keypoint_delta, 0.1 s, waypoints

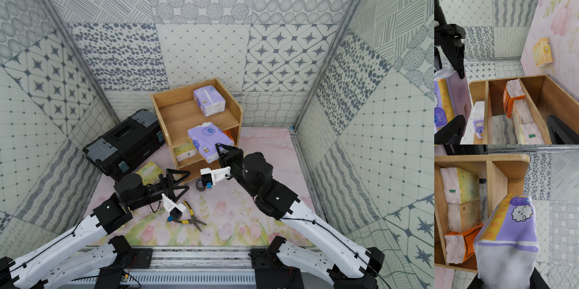R 9 501 377, -56 15 82, -9 -99 12, 35. L -112 598 310, 86 18 47, -16 98 -9, 90. Camera 881, 0 78 63, 100 0 0

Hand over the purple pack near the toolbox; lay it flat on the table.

R516545482464456481472524471 L498493497502499503498489501
